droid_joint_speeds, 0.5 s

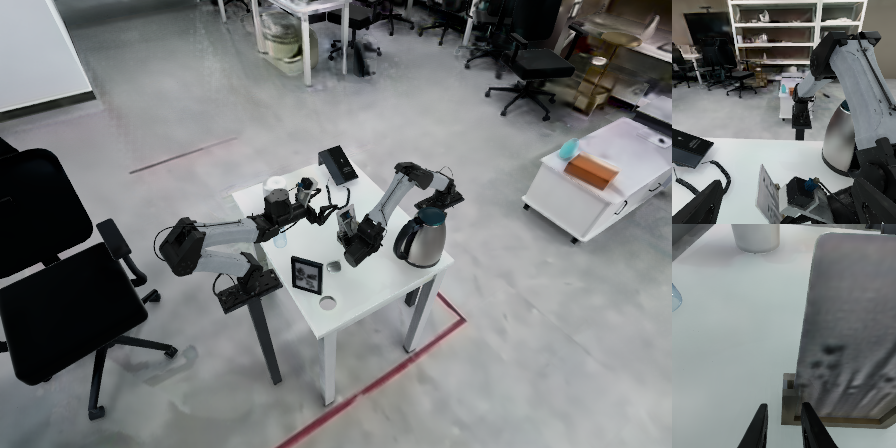R joints 103 144 105 -59 59 98, 43 30 60, 85 12 -51, 15 -99 0, 25. L joints -80 48 19 26 5 0, 40 103 290, 8 -100 -5, -100 -8 -1, 94. Camera -739 539 1116, 59 -36 -73, -52 -86 1

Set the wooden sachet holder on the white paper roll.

[0.00, 0.00, -0.01, 0.00, 0.00, 0.00, 0.74, 0.00, 0.00, 0.00, 0.00, 0.00, 0.00, 0.00]
